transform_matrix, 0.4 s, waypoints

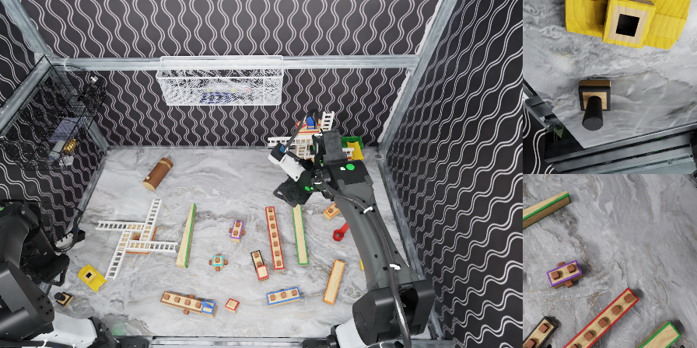R 360 -159 280, 41 56 -72, 82 -58 2, 70. L 160 458 124, -23 8 -97, -36 -93 1, 33. Camera -101 -108 914, 62 1 -79, 1 -100 -1
right matrix: 0.406 0.815 0.413 0.360 0.594 -0.579 0.558 -0.159 0.694 0.019 -0.720 0.280; gripper: 0.070
left matrix: 0.904 -0.363 -0.227 0.160 -0.353 -0.932 0.082 0.458 -0.241 0.006 -0.970 0.124; gripper: 0.033

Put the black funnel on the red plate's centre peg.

right matrix: 0.406 0.815 0.414 0.360 0.594 -0.580 0.558 -0.159 0.695 0.019 -0.719 0.280
left matrix: 0.893 -0.383 -0.239 0.155 -0.369 -0.924 0.099 0.481 -0.259 0.000 -0.966 0.109; gripper: 0.034
